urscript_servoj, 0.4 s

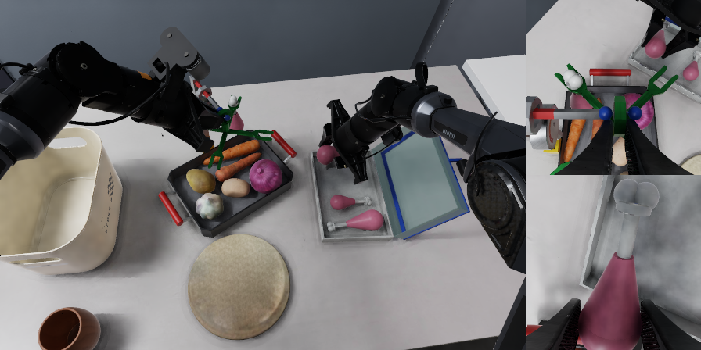R joints 9 120 -81 23 42 65, 450 -224 65, 28 25 -93, -94 -14 -32, 41. L joints -33 116 -105 -34 54 51, 434 -2 227, 31 -63 -71, -89 -45 1, 8. Camera 60 -30 639, 53 -7 -85, -14 -99 0
servoj([0.1528, 2.0967, -1.4122, 0.3984, 0.7371, 1.1368]) # right
rq_move(149) # right
servoj([-0.5742, 2.0303, -1.8405, -0.5969, 0.9422, 0.8949]) # left
rq_move(235) # left

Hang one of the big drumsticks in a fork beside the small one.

servoj([0.2649, 1.9713, -1.2237, 0.3426, 0.5100, 0.9084]) # right
rq_move(175) # right
servoj([-0.5756, 2.0276, -1.8373, -0.5918, 0.9394, 0.8903]) # left
rq_move(255) # left
